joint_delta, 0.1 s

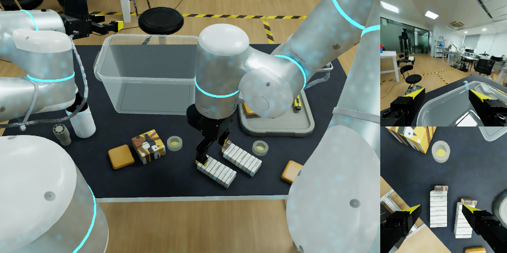R joints -157 48 -4 126 -59 67 92, 572 -39 66, 2 3 -100, 79 -62 0, 82. L joints 88 70 24 108 -1 89 3, 930 256 264, 73 -62 -31, -61 -78 13, 82. Camera 53 44 795, 65 -2 -76, -2 -100 1

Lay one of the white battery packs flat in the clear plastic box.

R483493505505494494513500
